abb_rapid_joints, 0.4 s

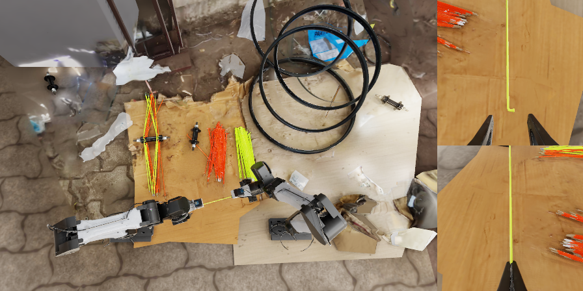R joints 35 85 27 -6 -50 -58, 134 -104 51, -22 79 -57, 96 27 0, 2. L joints -74 66 40 -36 1 1, 75 98 93, 12 -45 -89, -97 -26 0, 40. Camera 7 -10 1170, 31 -2 -95, -1 -100 2
T_ROB_R: MoveAbsJ [35.2,85.2,26.6,-5.8,-50.4,-58.3], vmax, fine, tool0;
T_ROB_R: g_MoveTo 2.0;
T_ROB_L: MoveAbsJ [-73.8,66.2,39.5,-35.8,0.6,1.0], vmax, fine, tool0;
T_ROB_L: g_MoveTo 40.3;

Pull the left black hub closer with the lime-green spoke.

T_ROB_R: MoveAbsJ [31.3,77.7,31.8,-24.4,-53.0,-64.8], vmax, fine, tool0;
T_ROB_R: g_MoveTo 0.0;
T_ROB_L: MoveAbsJ [-72.8,55.7,44.6,-54.3,2.2,1.7], vmax, fine, tool0;
T_ROB_L: g_MoveTo 44.4;
